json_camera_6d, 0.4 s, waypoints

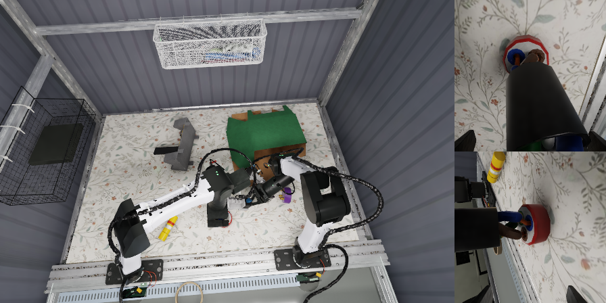R 83 199 911, -75 61 24, 40 14 90, 60. L -38 213 843, -6 55 84, 8 84 -54, 93. Camera 962, -1 -51 -86
{"right": {"position": [0.083, 0.199, 0.911], "rotation": [-0.518, -0.779, 0.354, 0.402, 0.143, 0.904], "gripper": 0.060}, "left": {"position": [-0.038, 0.213, 0.843], "rotation": [0.995, -0.038, 0.097, 0.085, 0.838, -0.540], "gripper": 0.093}}

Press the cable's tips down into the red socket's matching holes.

{"right": {"position": [0.083, 0.199, 0.911], "rotation": [-0.518, -0.778, 0.354, 0.402, 0.144, 0.904], "gripper": 0.060}, "left": {"position": [-0.036, 0.213, 0.833], "rotation": [0.994, -0.112, -0.005, 0.098, 0.887, -0.452], "gripper": 0.093}}
